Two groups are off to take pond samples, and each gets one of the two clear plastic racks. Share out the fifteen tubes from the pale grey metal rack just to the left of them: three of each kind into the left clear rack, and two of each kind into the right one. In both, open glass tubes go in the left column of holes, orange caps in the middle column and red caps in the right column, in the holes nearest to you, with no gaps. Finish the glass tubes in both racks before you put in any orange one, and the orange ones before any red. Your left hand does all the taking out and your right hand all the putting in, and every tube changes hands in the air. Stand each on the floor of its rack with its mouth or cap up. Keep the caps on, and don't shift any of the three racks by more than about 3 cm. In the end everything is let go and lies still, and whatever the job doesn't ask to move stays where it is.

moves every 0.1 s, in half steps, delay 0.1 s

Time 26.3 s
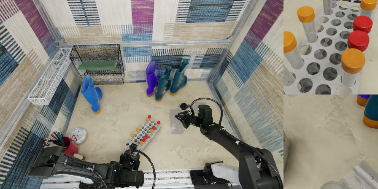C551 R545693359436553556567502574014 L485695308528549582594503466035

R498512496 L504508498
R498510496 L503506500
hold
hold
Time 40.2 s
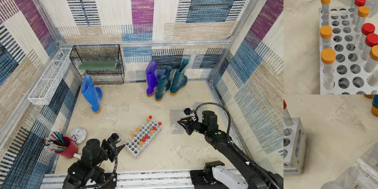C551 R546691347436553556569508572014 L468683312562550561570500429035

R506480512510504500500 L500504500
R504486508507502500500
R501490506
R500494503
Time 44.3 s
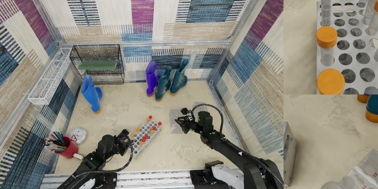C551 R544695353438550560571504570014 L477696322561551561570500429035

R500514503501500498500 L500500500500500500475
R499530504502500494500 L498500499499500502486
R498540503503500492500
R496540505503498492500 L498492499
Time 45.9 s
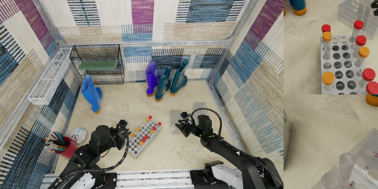C551 R547701349441554560572501569030 L478669323562550561570500429014

R472426487494470501500 L511460508498512503500
R456420495494466501500 L513470512498514503500
R467448490494472501500 L511478506499512502500
R462452487494470501506 L518476509502516501500
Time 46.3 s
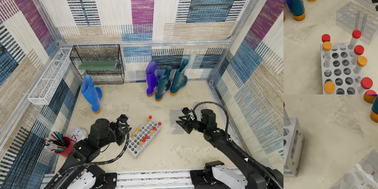C551 R545689350436553555565501576030 L479663325563552558568500426014

R455448486494466501505 L521476516503518500500
R445426493498462503500 L523474525504520498500
R456434495500468503500 L520474520504518498500
R455440493499466504500 L526474522507522498500
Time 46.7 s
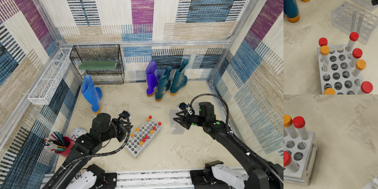C551 R538680350429554545555503583035 L481663328565554552563498423014

R450444493498462503500 L531474529508524496500
R446440495499460504500 L532468534509524494500
R436446494502454507500 L536472542509528494500
R429462494502448507500 L539472547509532494500
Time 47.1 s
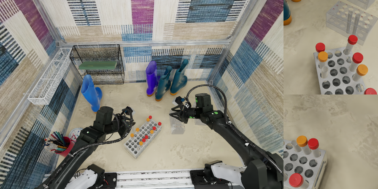C551 R531672352423554534542503591035 L484664333570556545556497417014

R422480494498442506500 L543472553509534494500
R422488494498440506500 L545474554509536494500
R423488489500440507500 L545476549510538493500
R430486487500444507500 L542476547509536494500
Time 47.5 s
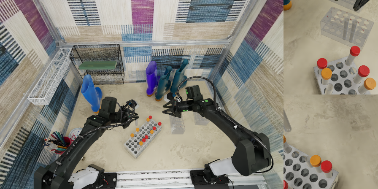C551 R519671355417554513519505598035 L489664342576555535545496411014

R449486481500456507500 L533478530509530494500
R459486481498462509500 L527480521506524495500
R467486480497466508500 L520484510504520495500
R465486486497468508500 L518488513501516498500
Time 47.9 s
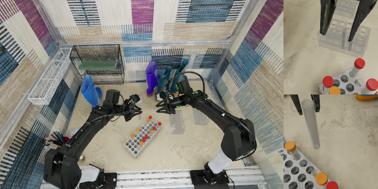C551 R510670355415553497499504600035 L494662348581552528534499406014

R471488485495470506500 L514494511498514499500
R478488483494474508500 L512496507498512499500
R482488484494480508500 L509496504498510499500
R484488485494482508500 L509494504498508499500
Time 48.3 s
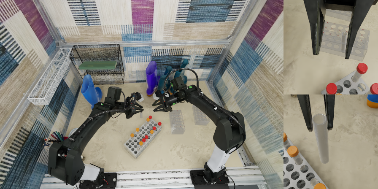C551 R506670356416553488488504599035 L495662350582552525529500404014

R481486488494484508500 L509494504496508499500
R480486493497484508500 L509494504496508499500
R486488489495486506500 L506496502496506499500
R491488486495490506500 L504498498496506499500
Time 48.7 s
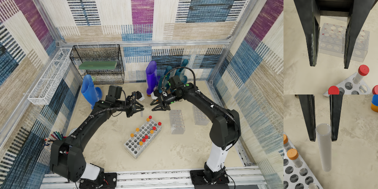C551 R503670357416552484483503598035 L496661352583552523527500404014

R495488484492492507500 L505498496
R496488485492492507500 L505496496
R498488486494494508500 L504496498
R497488488494494508500 L504498498
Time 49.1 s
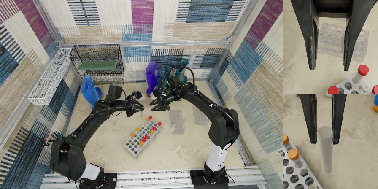C551 R503670357417552483481503598035 L496661352583552522526499403014

R497490490495494506500 L502500497
R498494493496496505500
R500496497
hold
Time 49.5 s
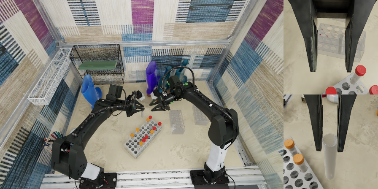C551 R502668355415549479479504598035 L496661351583552520525498403014

hold
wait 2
R486508502
R470514503501504498500
R460518497
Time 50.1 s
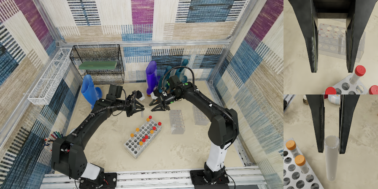C551 R502668355415549479478504597035 L496661351583552520525498403014

R456524495
R464522498501506496500
R472518504501506496500
R478518506501508496500
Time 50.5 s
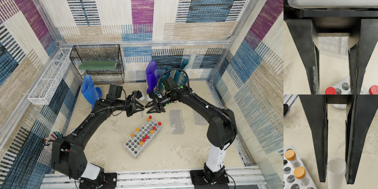C551 R495670352415547477476505597035 L496661351583552520525498403014

R485516506502508494500
R486520505500506493500
R486516505502506494500
R485516504502506494500
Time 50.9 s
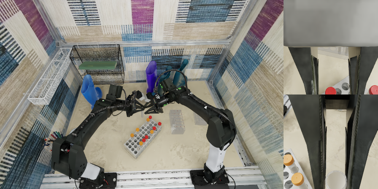C551 R492670352415547477477505597035 L496661351583552520525498403014

R485518504500506493500
R489518504500506493500
R495520506500506493500
R498518509500506493500
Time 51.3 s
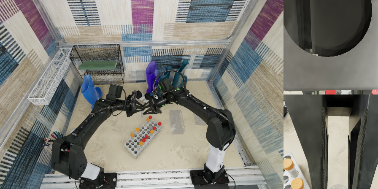C551 R490670351415547477476505597035 L496661351583552520525498403014

R500518507500506493500
R500518507500506493500
R500516507500506493500
R501514506501504496492
R500510503500504497492
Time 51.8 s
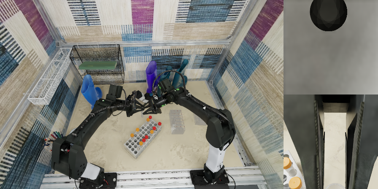C551 R490671352415549478478505597034 L497661351583552520525498403014

R500508503501502498478
R499502502500500500482
R499496502502500501490
R500496500
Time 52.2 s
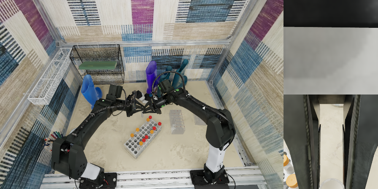C551 R490673352416550479479505598014 L497661351583551520525498403014

R498496499
R498496499
R500496500502500501506
R500496500
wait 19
L500500497500500500515
L500500497500500500515
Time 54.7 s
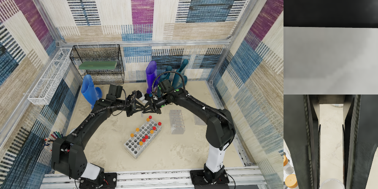C551 R490673352416550480479505598014 L496661352583552520525498403017

R504498498 L488494493500500500510
R508498499 L476490489
R520498503500504500500 L462482481499494502500
R535496507500508500500 L453472472500488500500
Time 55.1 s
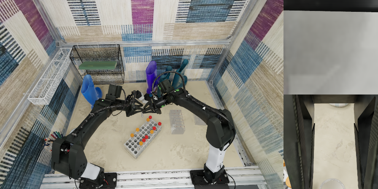C551 R490673352416550480479505598014 L495661352583552521526498403029

R558496504500524500500 L464470448500474500500
R579496502500536500500 L472482431499462502500
R591496499502546501500 L491504423493452502507
R588490506503550502500 L508510433496446502507
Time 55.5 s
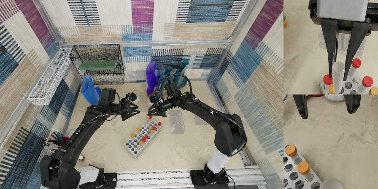C551 R499674348414550487489507599014 L490656344580552531536499407030

R561492516504540501500 L505514466496454502500
R558496519503542500500 L506528479497448500500
R564502518501544498500 L510540483497442500500
R562510514498540499500 L510542480497452500500
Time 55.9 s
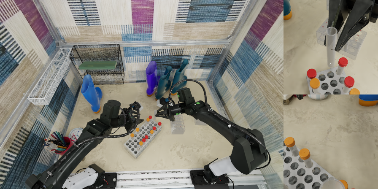C551 R510672346413549505508505600014 L494659333573553543551499414036

R565502517500540500500 L506536479501450498500
R565500517501542498500 L497534488504442498500
R565506514500538497500 L500536480504448498500
R567514511501540498500 L493540472502446497500
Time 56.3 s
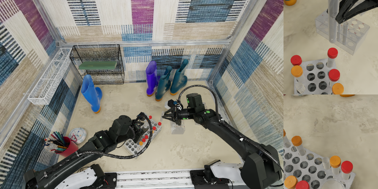C551 R520672345415549520526505596014 L500666324565556552563499422036

R570524513500542500500 L481540475504440495500
R566532512498540499500 L476538479504444495500
R565534514498540499500 L462538474505446496500
R566534515501540498500 L445540476505444496500
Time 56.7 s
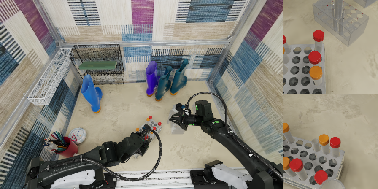C551 R530676343420549534542505591014 L503673315556556561574499433036

R572542512501540498500 L437552467504444501500
R563538513501536498500 L422552464505450504500
R552530514503530500500 L415544473506454505500
R541522516503524500500 L410536482506458505500
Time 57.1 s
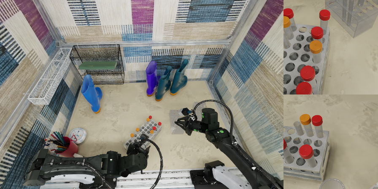C551 R540682342427550547556506582014 L499678307546556569584497446036

R535518517503522500500 L417530490508464506500
R530512517504518498500 L425524496508468506500
R525510517504516498500 L436518502510474507500
R521508516501514498500 L446514502512480507500
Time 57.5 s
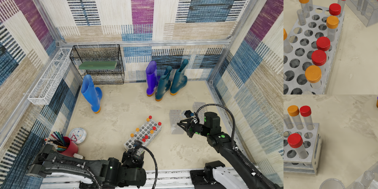C551 R544685341431550552562505578014 L491682302538557573590497456036

R518508516501512498500 L456506502512486507500
R516506515501510498500 L462502501512488507500
R516508515501510498500 L465500503512490507500
R516508515501510498500 L468498503512492504500
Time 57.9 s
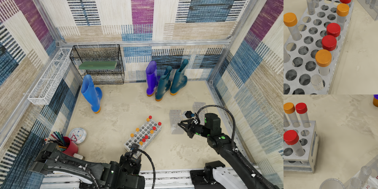C551 R545687341432550554564505577014 L488685299534558574591498459036

R516506515501510498500 L469494501513492502500
R516506515501508498500 L472492504513494502500
R514502515501508498500 L476490509515494504500
R512502514501508498500 L478488516515494504500
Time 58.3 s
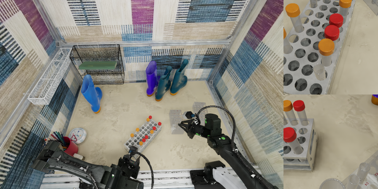C551 R546687341433550555565505576014 L486686297533559573592498460036

R510502513501506498500 L482486517515494504500
R510502513501506498500 L484486515515496504500
R509502512 L485486516515496504500
R506502509 L488488513512498504500
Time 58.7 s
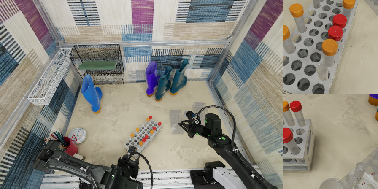C551 R546687342433549556566505575014 L485686298532558575592498462036

R504502505 L490492510510498503500
L494494505506498502500
L498498503
hold
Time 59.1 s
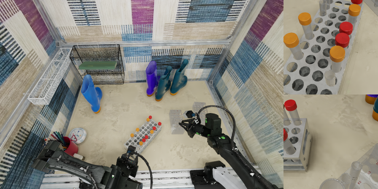C551 R547688343435550557567504574014 L484684299531554578593501463036

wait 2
R496498505502500501500 L504502501
R490496510 L509502504500502500500
R485498514 L515502514498504499500
R479498514 L519504525
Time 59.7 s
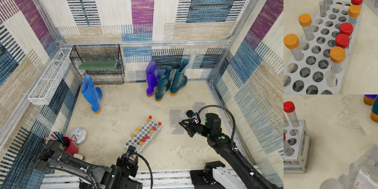C551 R547688344435550558568504573014 L484684299531554578593502462036

R482496511 L521514536
R487494508 L525528537496506502500
R494492505506500502500 L527540533496508502500
R493498502 L530544530496510499500
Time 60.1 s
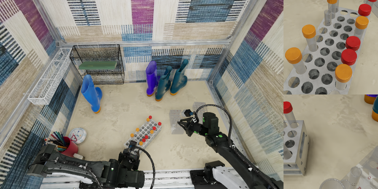C551 R545689346435550557568505573014 L485685306528553580594502466036

R493500500 L526532515495512496500
R493508500 L526530509495512496500
R493510500 L525528507495510494500
R492512497 L520530507495508494500
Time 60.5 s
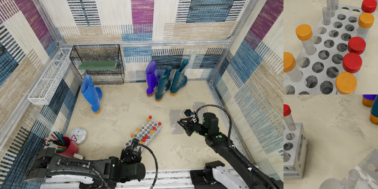C551 R545689346435549559569504573014 L487689310529554579593503464036

R492514497 L516532505495506496500
R492512497 L514528501495506496500
R492512497 L512528501495506496500
R494514498 L508528499495504496500
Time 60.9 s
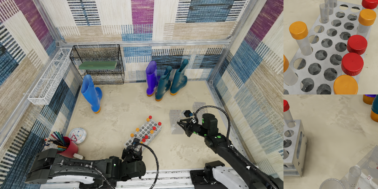C551 R545691346435549558569504572014 L488693312529553579593503464036

R493516500 L507528498494504498500
R491514498 L508524496494504498500
R492514497 L505520496495504496500
R494516495 L504520498495504496500
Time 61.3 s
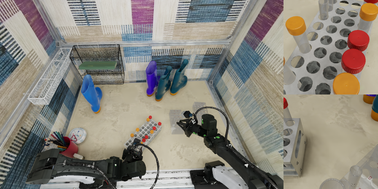C551 R545693347435548559569504573014 L488695312529554579593503464036

R494514495 L502518497494504498500
R494512495 L504516498494504498500
R494508495 L505514496494504498500
R494504495 L505514496496504499500
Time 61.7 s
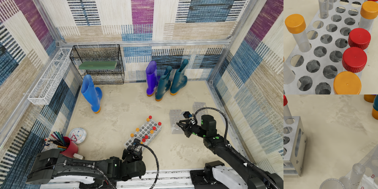C551 R545694346435548559569504573014 L488695312529554579593503464036

R494504495 L504514495496504499500
R495504496 L504512495496504499500
L502510497
L502506497
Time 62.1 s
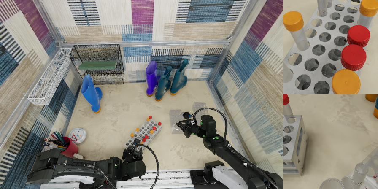C551 R544694346435549558568504573014 L488696312530554578593503463036

L503504500
hold
hold
hold
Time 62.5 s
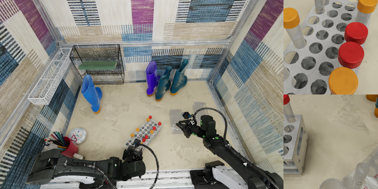C551 R544695346435549558568504573014 L489697312531555577592501462036

hold
R500506503 L497500500500500500475
R499514504502500497500 L497500500500500500475
R499532504502500494500 L497498500500500500486
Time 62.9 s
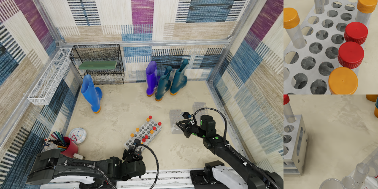C551 R544695346435549558568504573014 L489697312531555577592502462019

R499542504502500491500 L497496500
R499542504502500491500 L496482499500500503500
R500534507503500492500 L493468500
R500520507505500494500 L494440498499500504506
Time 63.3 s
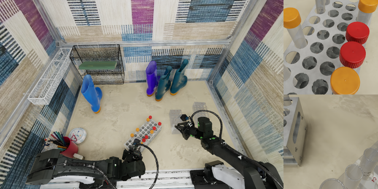C551 R544703345436553556568505573014 L488697312531555577592502462014

R499510504505500496500 L496414499
R500500503507498498517 L497400498
R500498503507498498517 L492402497
R502498504504498498511 L490428497
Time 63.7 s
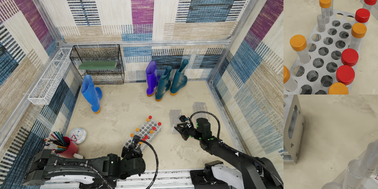C551 R544705346437553557568503573025 L489684312531555577592501462014

R503500500 L491428498
R504502495 L494424498499502504500
R504502495500498497500 L497426498
R513494482497498498500 L511428508500512500500
